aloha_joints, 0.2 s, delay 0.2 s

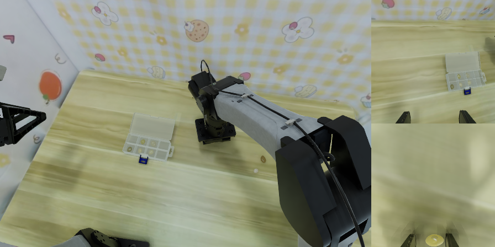R joints 33 123 89 -57 0 19, 330 -15 13, -2 0 -100, 25 -97 0, 30. L joints 52 85 85 -81 43 57, 260 371 252, 61 -33 -72, -25 -94 22, 49. Camera 101 11 615, 41 10 -91, 11 -99 -6
[0.901, 1.477, 1.488, -1.414, 0.758, 1.000, 0.53, 0.579, 2.139, 1.546, -0.997, -0.004, 0.327, 0.32]

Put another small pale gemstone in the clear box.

[0.901, 1.477, 1.488, -1.414, 0.758, 1.000, 0.52, 0.573, 2.122, 1.532, -0.997, 0.004, 0.318, 0.32]
